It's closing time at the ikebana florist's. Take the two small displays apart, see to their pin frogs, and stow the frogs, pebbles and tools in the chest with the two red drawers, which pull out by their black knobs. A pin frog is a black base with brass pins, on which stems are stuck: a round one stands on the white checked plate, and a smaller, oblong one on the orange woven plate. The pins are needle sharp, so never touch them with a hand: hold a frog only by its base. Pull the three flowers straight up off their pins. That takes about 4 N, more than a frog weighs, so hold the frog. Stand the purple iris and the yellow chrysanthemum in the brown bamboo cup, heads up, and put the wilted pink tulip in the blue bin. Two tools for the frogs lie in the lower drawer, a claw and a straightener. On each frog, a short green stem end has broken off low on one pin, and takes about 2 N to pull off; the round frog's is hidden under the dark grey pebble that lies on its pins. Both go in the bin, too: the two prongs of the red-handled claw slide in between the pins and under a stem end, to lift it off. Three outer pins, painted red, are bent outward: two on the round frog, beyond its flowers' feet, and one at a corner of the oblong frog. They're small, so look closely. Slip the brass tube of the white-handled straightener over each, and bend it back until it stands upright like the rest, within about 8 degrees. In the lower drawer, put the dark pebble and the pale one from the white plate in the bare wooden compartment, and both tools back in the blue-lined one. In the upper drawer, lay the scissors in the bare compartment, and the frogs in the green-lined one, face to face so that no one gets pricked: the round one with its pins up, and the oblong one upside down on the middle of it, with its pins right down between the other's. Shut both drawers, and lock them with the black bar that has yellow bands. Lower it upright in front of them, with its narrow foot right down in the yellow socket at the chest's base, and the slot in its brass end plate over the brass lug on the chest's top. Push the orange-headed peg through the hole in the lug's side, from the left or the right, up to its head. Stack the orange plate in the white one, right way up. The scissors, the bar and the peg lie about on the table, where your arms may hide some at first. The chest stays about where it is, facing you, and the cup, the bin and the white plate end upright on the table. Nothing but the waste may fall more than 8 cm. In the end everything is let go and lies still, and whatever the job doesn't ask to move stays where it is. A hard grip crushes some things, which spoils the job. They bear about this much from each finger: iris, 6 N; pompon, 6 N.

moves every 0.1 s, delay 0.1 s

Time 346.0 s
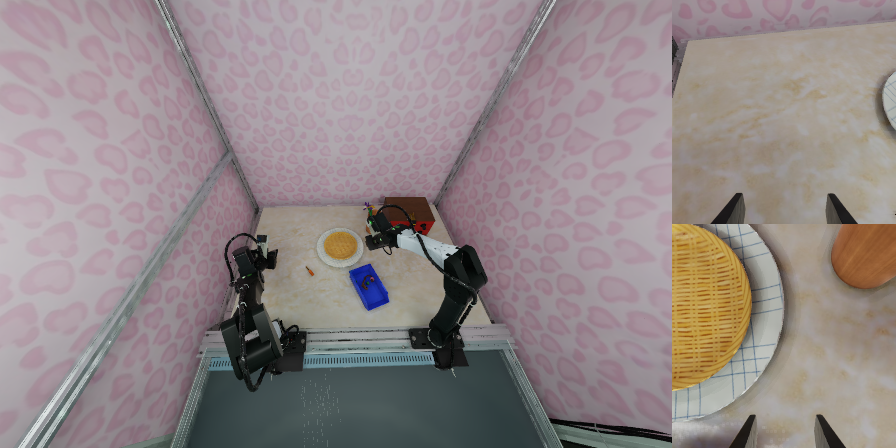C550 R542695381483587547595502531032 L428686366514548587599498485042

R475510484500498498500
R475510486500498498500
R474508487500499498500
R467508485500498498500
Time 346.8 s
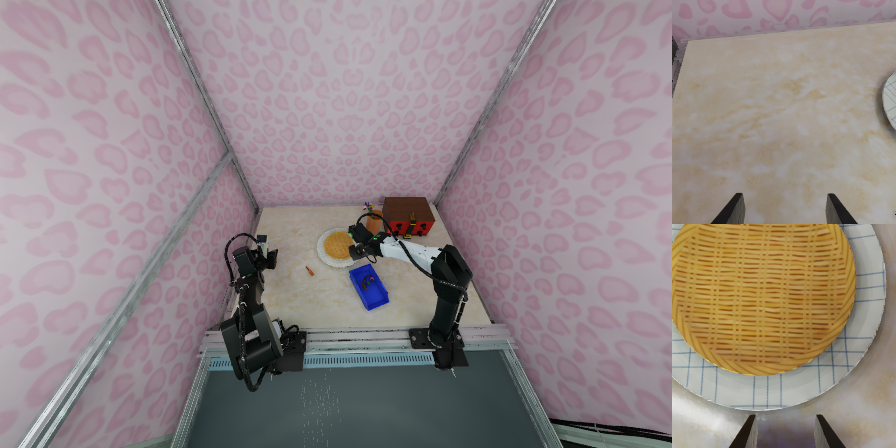C550 R522700371478588543591502542032 L428686366514548587599498485042

R462508481500495497500
R462509480500495497500
R466509480499496496500
R468510480499497496500
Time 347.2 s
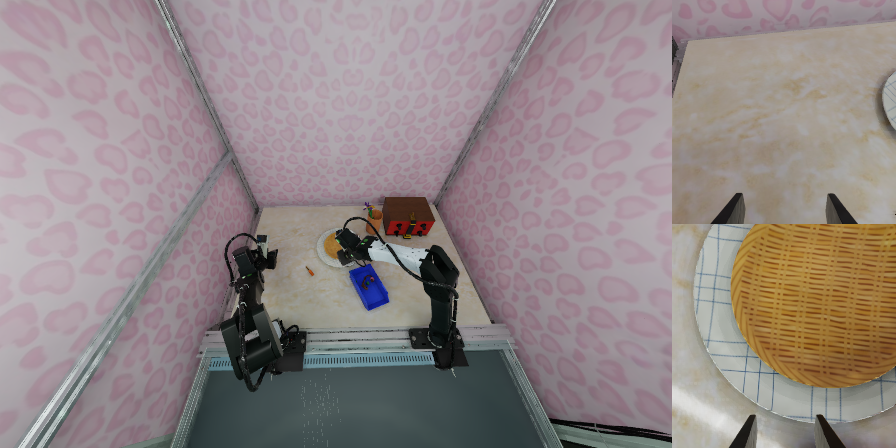C550 R508702366474587541587502549032 L428686366514548587599498485042

R468510479499496496500
R469511479499496495500
R468510479500496495500
R467510480500496495500
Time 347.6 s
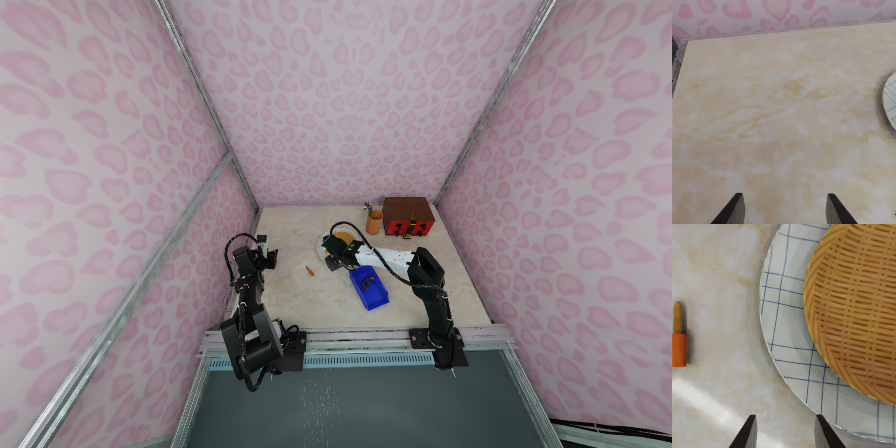C550 R494704360471588539583503556032 L428686366514548587599498485042

R470510480500496495500
R482508485500498495500
R488508488500499496500
R491507490500500496500
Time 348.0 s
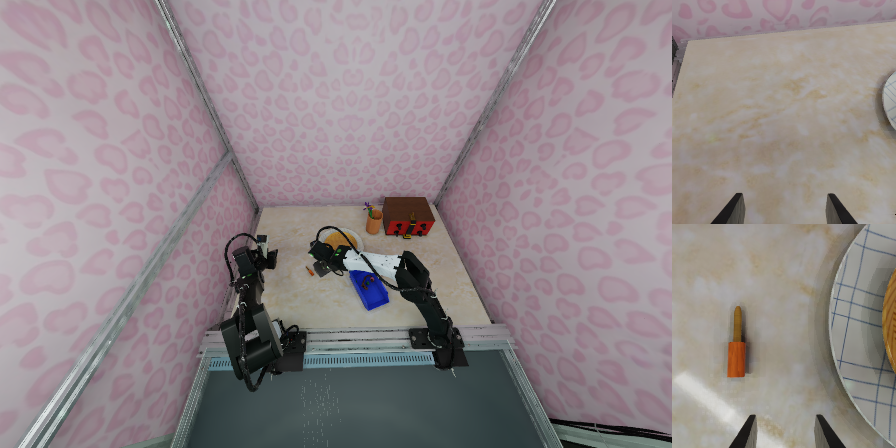C550 R483705355469588537579502561032 L428686366514548587599498485042

R488506491501500496500
R488506490501499496500
R492506490500499496500
R496506491500500496500
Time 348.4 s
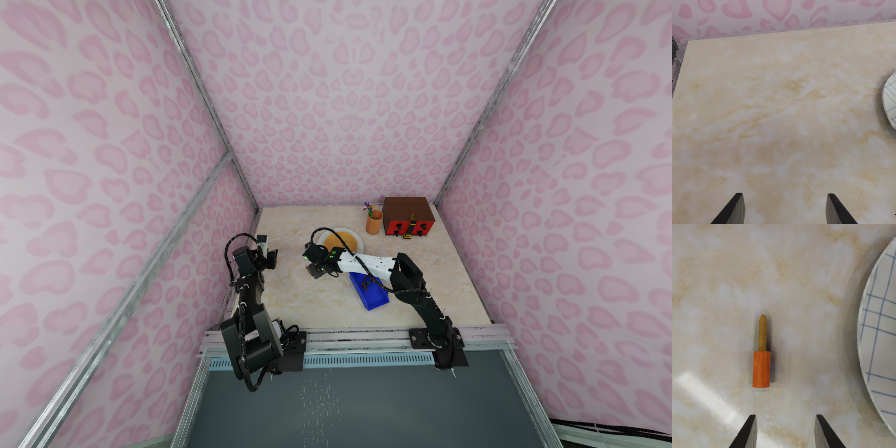C550 R477706353467587536577503563032 L428686366514548587599498485042

R498506493500501496500
R498506493500500496500
R497506492500500496500
R497506492501500496500
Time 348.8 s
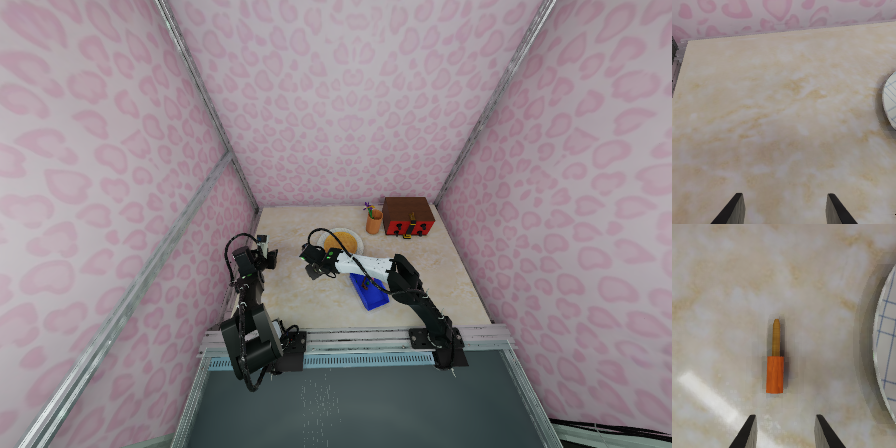C550 R474706353467587536577503564032 L428686366514548587599498485042

R499506492501500496500
R502506493500501496500
R504505495500501496500
R505504496501502496500
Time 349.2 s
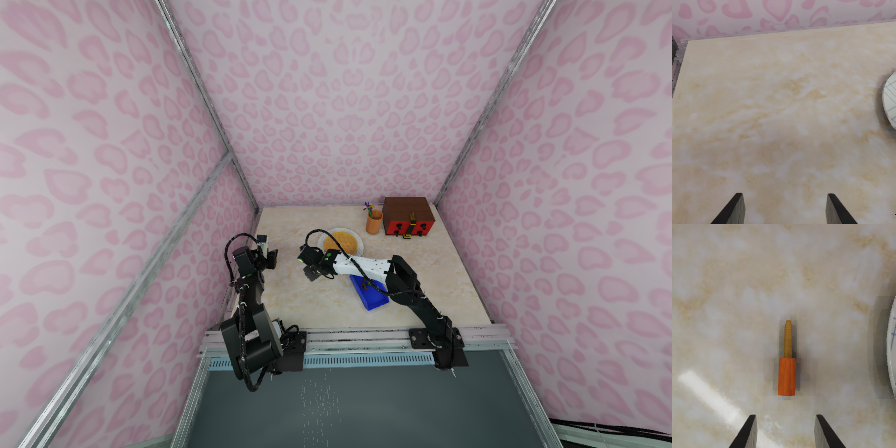C550 R472707351466587535576503565032 L428686366514548587599498485042

R505505496501502496500
R506505496500502496500
R505505497500501497500
R504504498
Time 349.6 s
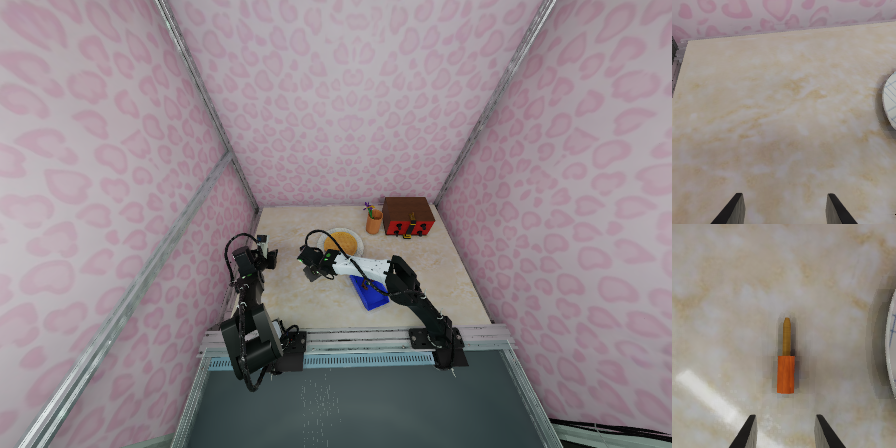C550 R473707351468588536576502565032 L428686366514548587599498485042

R503502499
R502502499
R502502499
R501502499
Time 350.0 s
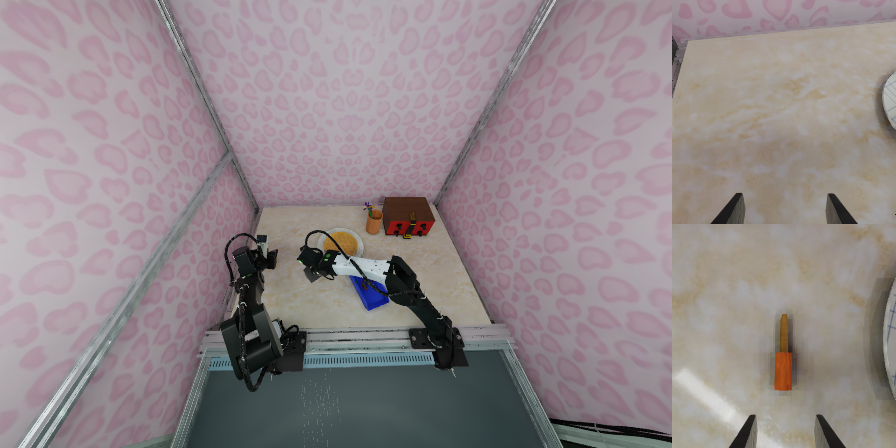C550 R473707351469588536577500564032 L428686366514548587599498485042

R501502499
R501502499
R501502499
hold
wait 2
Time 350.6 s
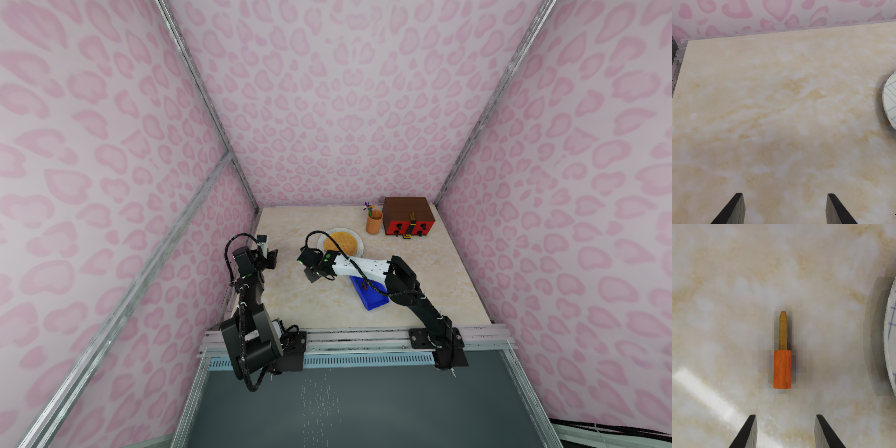C550 R474708351470588536577500564032 L428686366514548587599498485042

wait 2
R495508505501501501500
R492515509
R490518511501502502500
R490518512501502502500
R489509513502502503500
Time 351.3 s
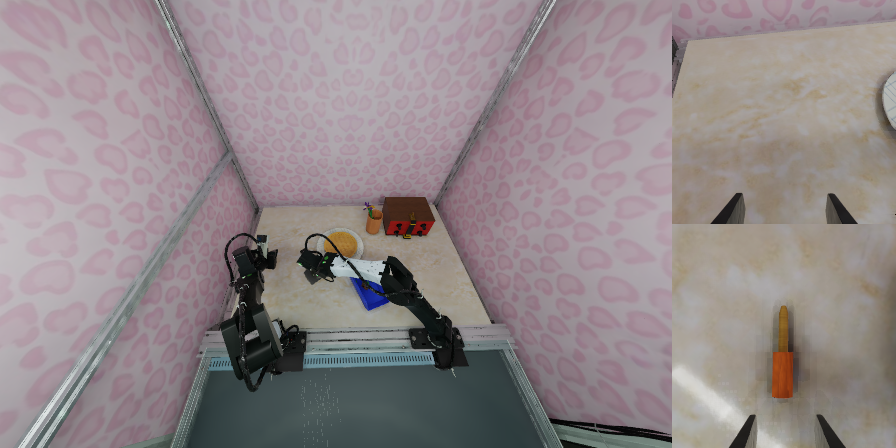C550 R474714351472589535577499564032 L428686366514548587599498485042

R488502514502502505500
R488498514503502505500
R490497513502502504500
R491498512502502504500
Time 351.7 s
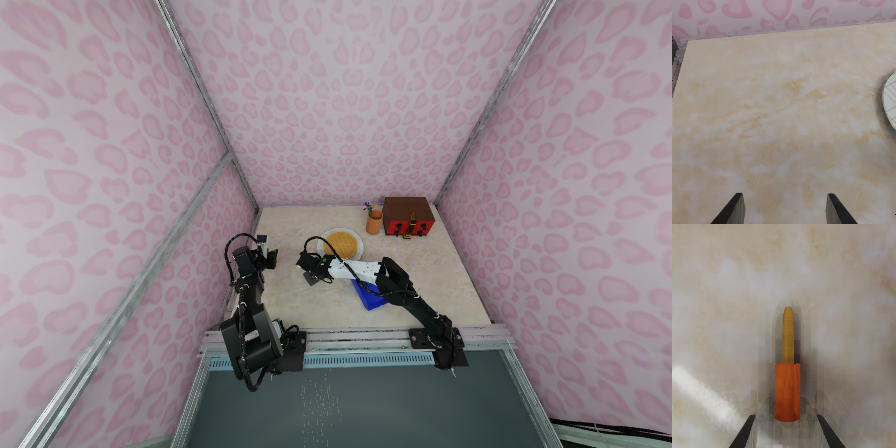C550 R472718351472589535577499564032 L428686366514548587599498485042

R492499512502502503500
R494501512502502503500
R494501512502502503500
R494498512502502503500
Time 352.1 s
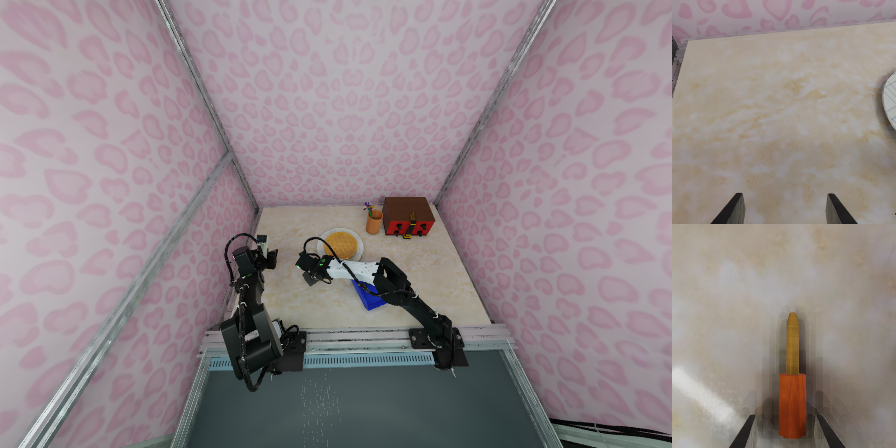C550 R471720352472589535577499564032 L428686366514548587599498485042

R495496512502502503500
R495495512502502503500
R496496511502502503500
R496495511502502503500
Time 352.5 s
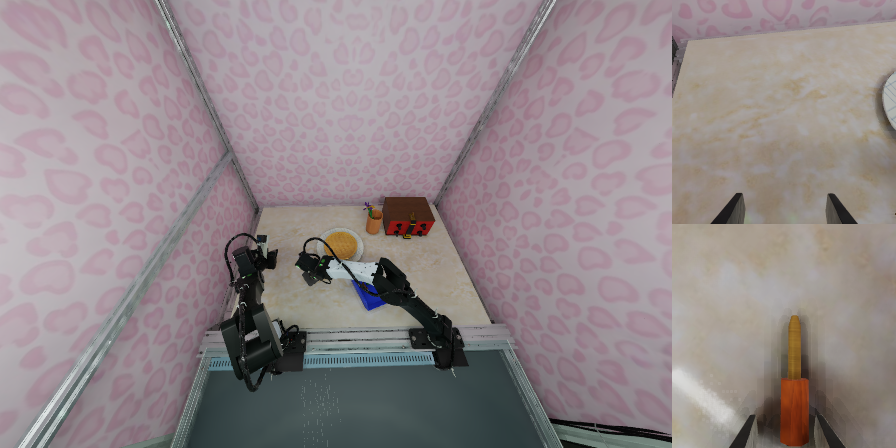C550 R471721352472589535577499564032 L428686366514548587599498485042

R496495511501502503500
R497496510501502502500
R498496507
R499497503
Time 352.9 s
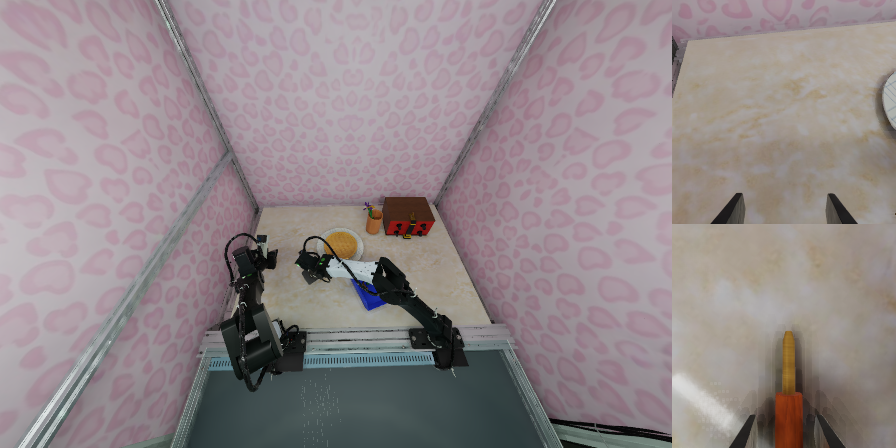C550 R470720354471588537578500563032 L428686366514548587599498485042

hold
R500499499500500500474
R500500499500499500474
R500500499500499500489
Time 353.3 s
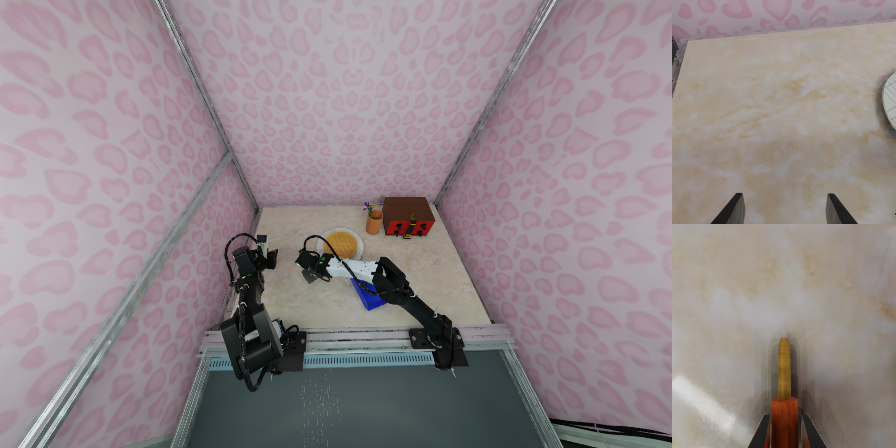C550 R470720355471588537578500562015 L428686366514548587599498485042

R500500499500499500494
R500500499500499500494
R500500499500499500494
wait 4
R501501498
hold
hold
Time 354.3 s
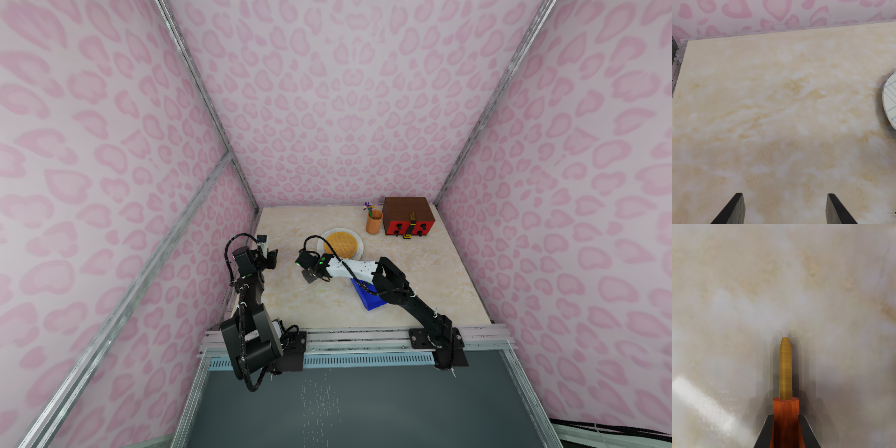C550 R469720355470588537578500562013 L428686366514548587599498485042

hold
R503495498499501499490
R505490497499501498490
R507476504500505501490
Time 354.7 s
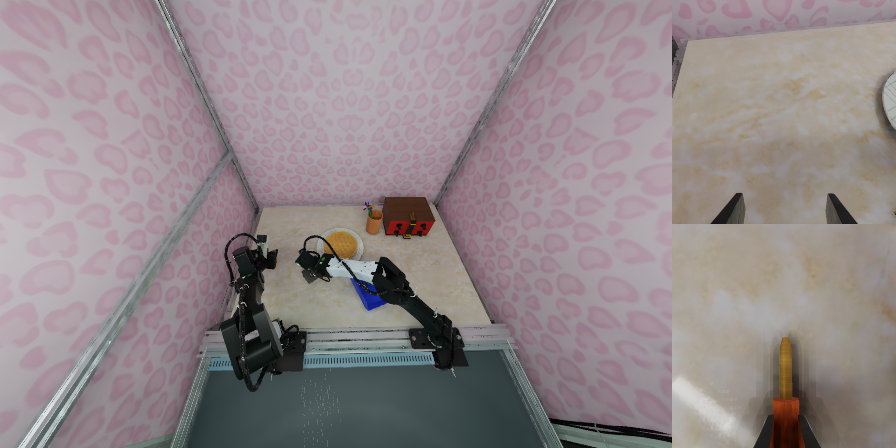C550 R469720355470588537578500562013 L428686366514548587599498485042

R510463510502508503490
R521458516503513505490
R530454524505517507490
R536456529506519508490
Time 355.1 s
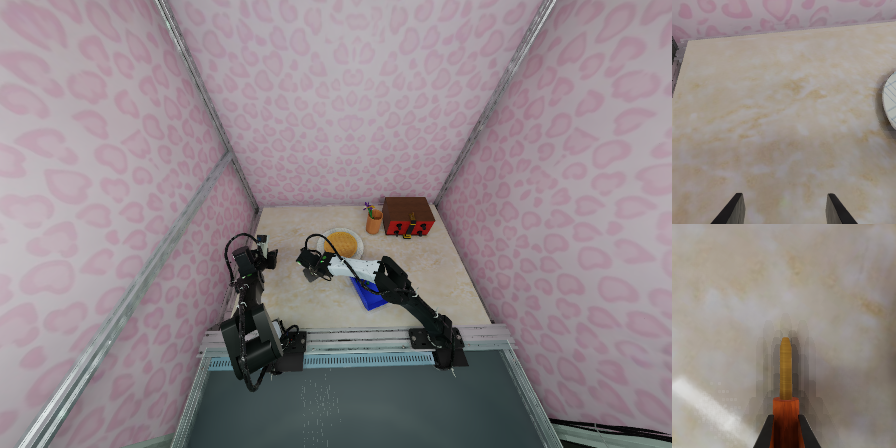C550 R473716356472588538581500559013 L428686366514548587599498485042

R536460532507520509490
R534464531507521510490
R534466529507521509490
R521470522506515508490
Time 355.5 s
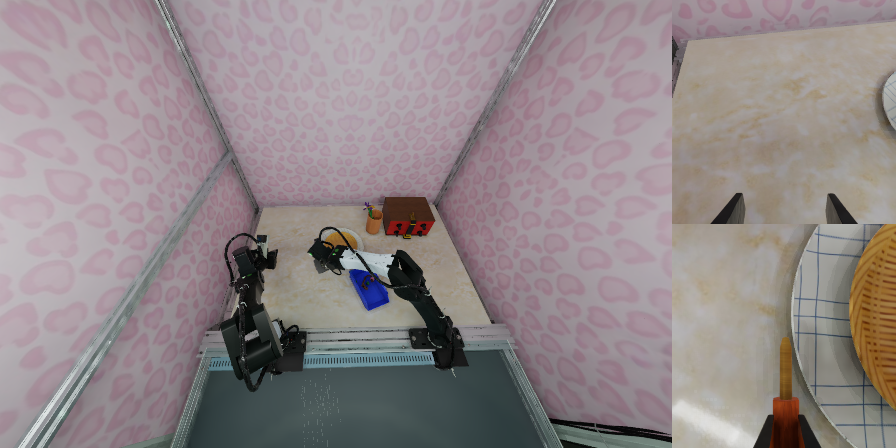C550 R486710363477586545590502544013 L428686366514548587599498485042

R522468522507515508490
R526468523507516508490
R534467525507518508490
R538465529507520509490
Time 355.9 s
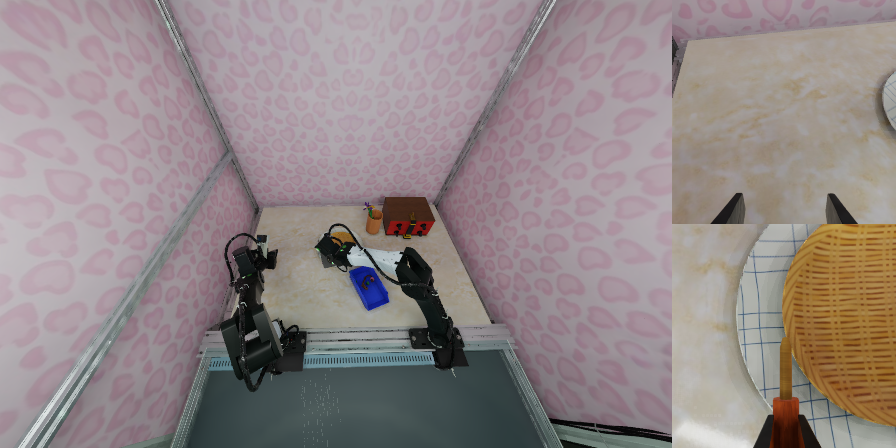C550 R494706368480584550595504532013 L428686366514548587599498485042

R539464530508521509490
R537466528508521509490
R537468527508522509490
R538469526508523509490
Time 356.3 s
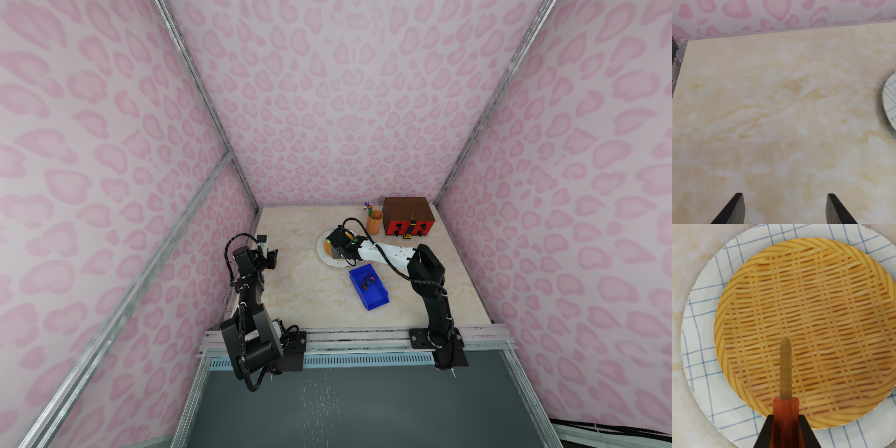C550 R507701376485581556599508514013 L428686366514548587599498485042

R531472522508520508490
R533472522508521508490
R534471522509522508490
R531474520508519507490
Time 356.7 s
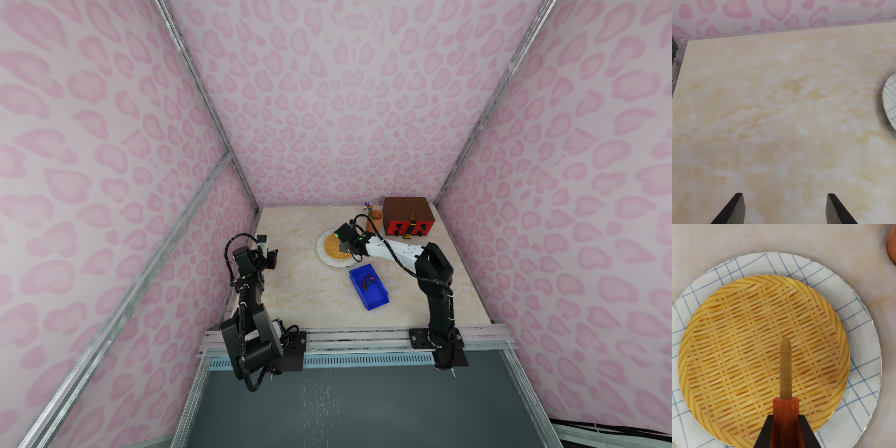C550 R516697382492579561599513496013 L428686366514548587599498485042

R534472521508521508490
R537472522509522508490
R532474519508519507490
R536474519508521507490
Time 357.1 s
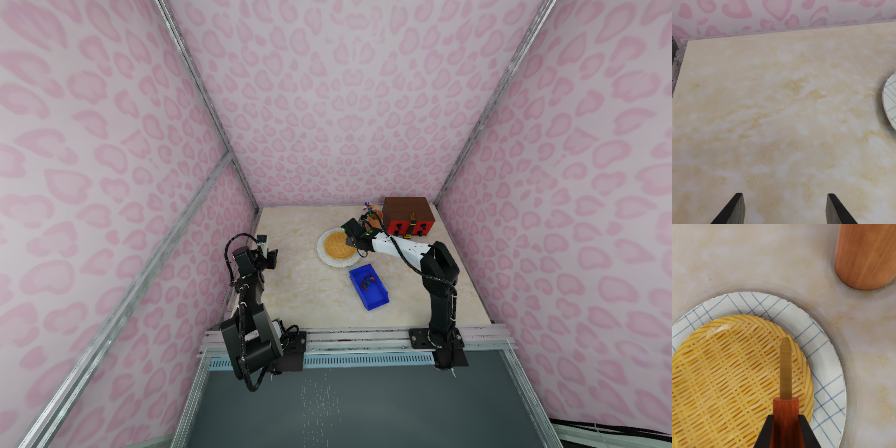C550 R526693387500576565596518479013 L428686366514548587599498485042

R538474520508522507490
R533475517508520506490
R537474517508522506490
R538473517508524506490
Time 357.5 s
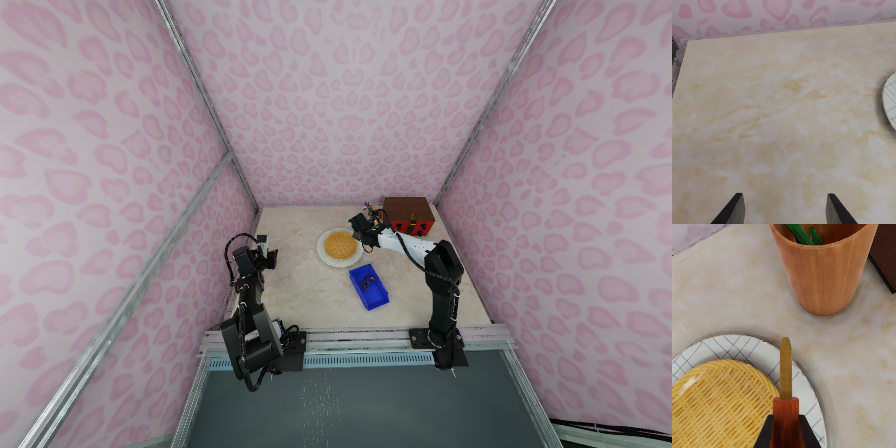C550 R536691393508574567590524463013 L428686366514548587599498485042

R542471519509527507490
R544469521510529508490
R545470521510529508490
R544474519509529507490
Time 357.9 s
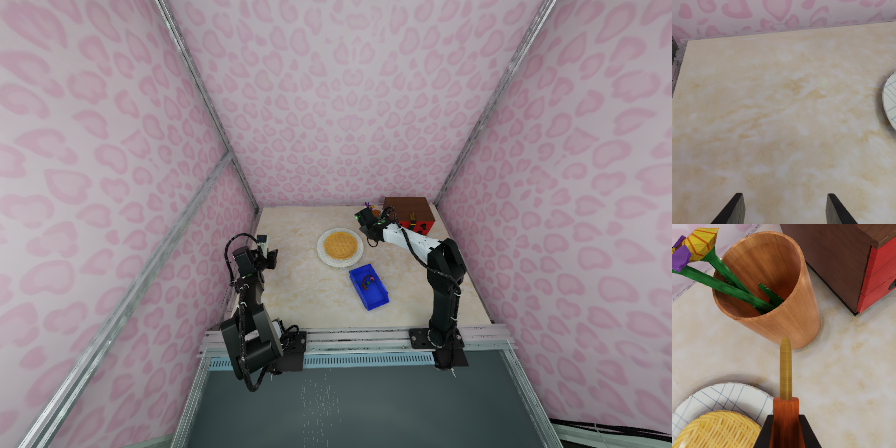C550 R547687398518571568577532445013 L428686366514548587599498485042

R545479518508530506490
R545484517507530506490
R543492514506530505490
R541496510505530504490
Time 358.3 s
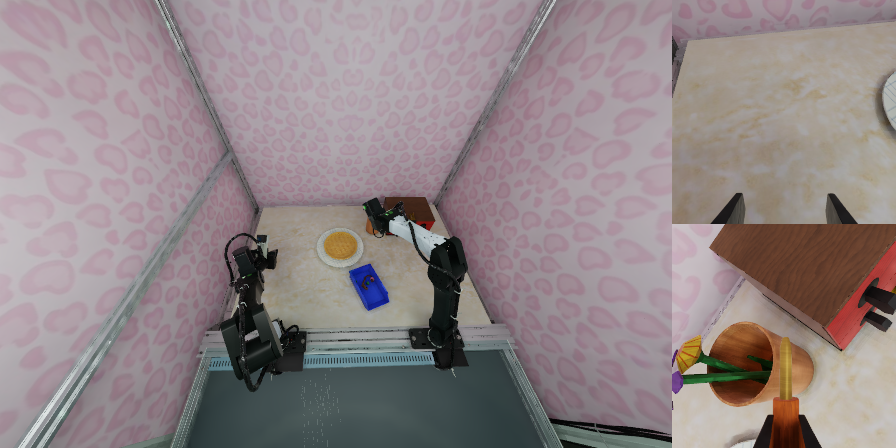C550 R558681405530569566557543430013 L428686366514548587599498485042

R538497508505530504490
R536496507505529504490
R536496506505529504490
R536497504504529503490
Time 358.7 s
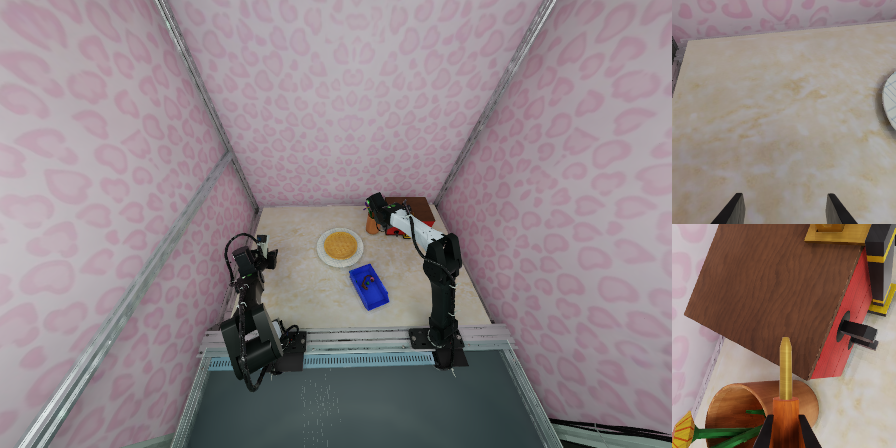C550 R567680409541569560533550420013 L428686366514548587599498485042

R535497504504528503490
R533498504504526502490
R528498506504521501490
R523498509504517501490
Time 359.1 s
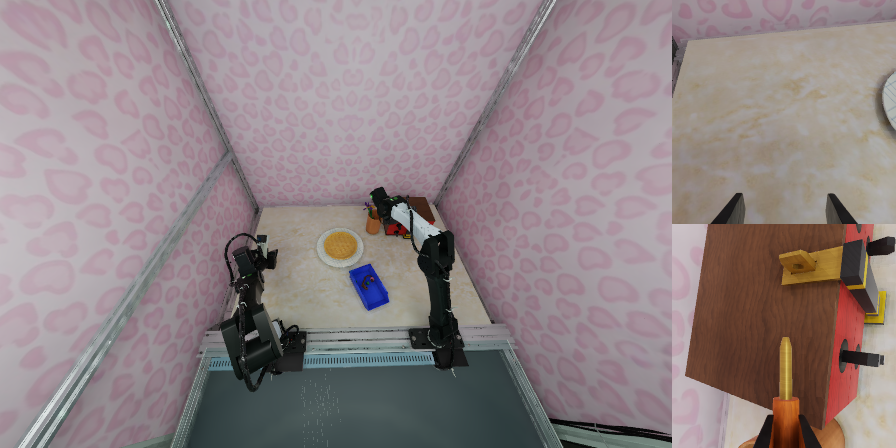C550 R575680413549570552509556418013 L428686366514548587599498485042

R521502508503511499490
R521505506502507497490
R520507504500505496490
R517507502500504496490
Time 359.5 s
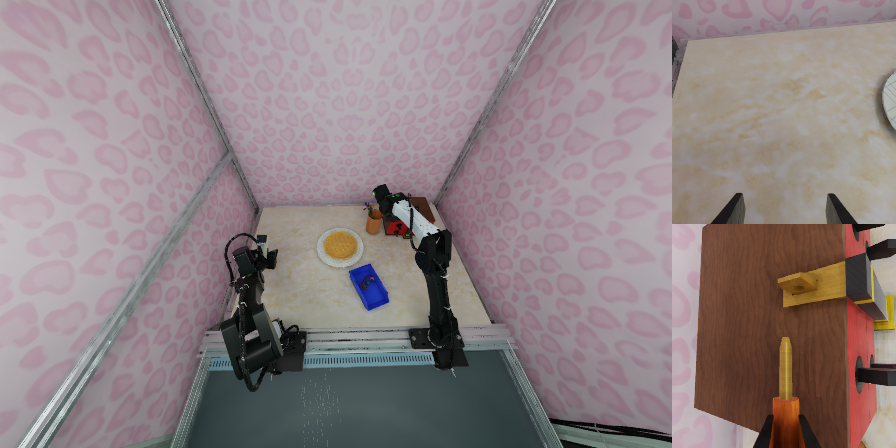C550 R579681417552570550499558419013 L428686366514548587599498485042

R514504501500503496490
R513507499499502495490
R513505499498502495490
R514502499499502495490
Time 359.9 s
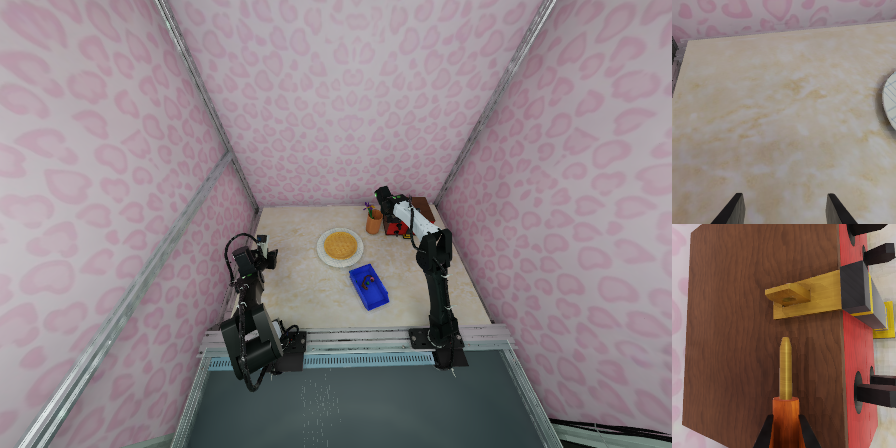C550 R582684417553570548498558418013 L428686366514548587599498485042

R514499499499502496490
R512499498499502496490
R510496498500502496490
R508495498500502496490
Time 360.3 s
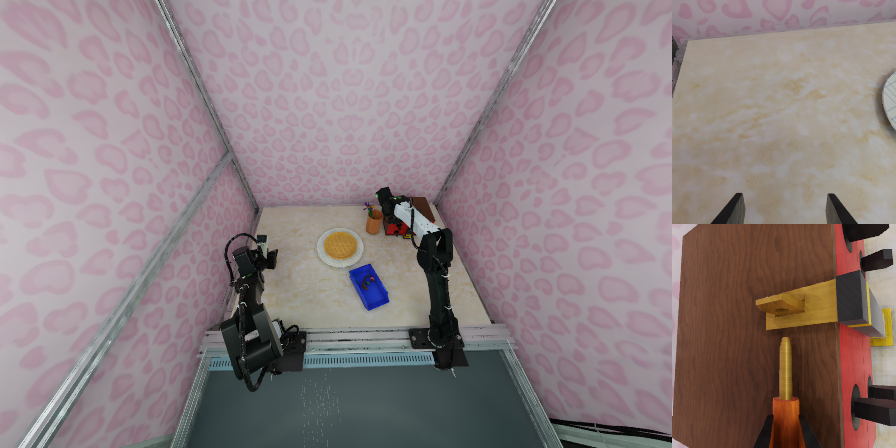C550 R584686417554570547498557418013 L428686366514548587599498485042

R507495498500501496490
R507494498500501496490
R507494498500501496490
R507494498500502496490
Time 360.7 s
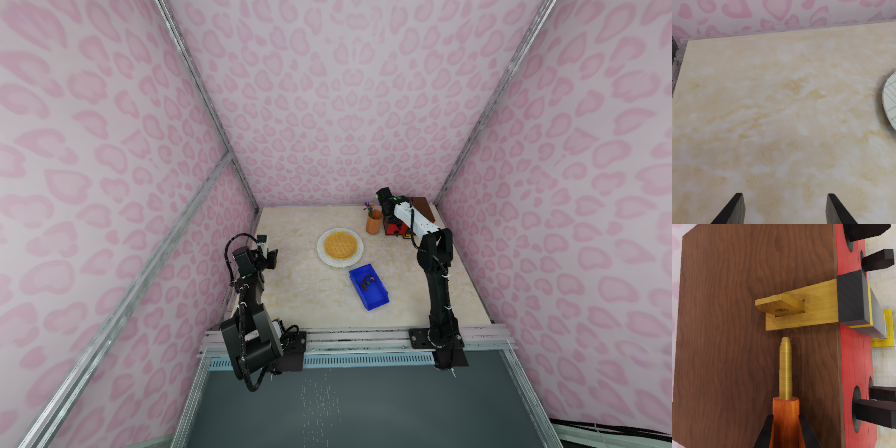C550 R584686417554570547498557418013 L428686366514548587599498485042

R506495498500502497490
R505496498
R503496498
R501497499
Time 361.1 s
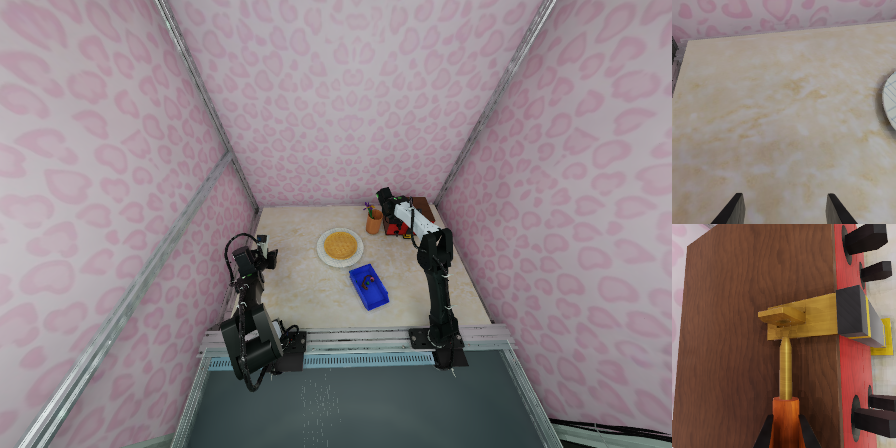C550 R585685417557568547499557418013 L428686366514548587599498485042

R500497500
R499497501
R499497501
R499498501
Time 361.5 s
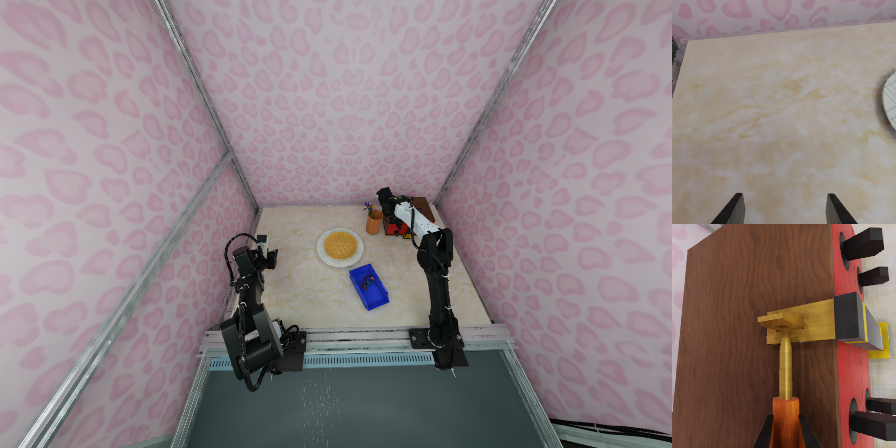C550 R586685417557568546499557418013 L428686366514548587599498485042

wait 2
R501501502
R502502504501499501490
R505502504
R507502504
R506503502
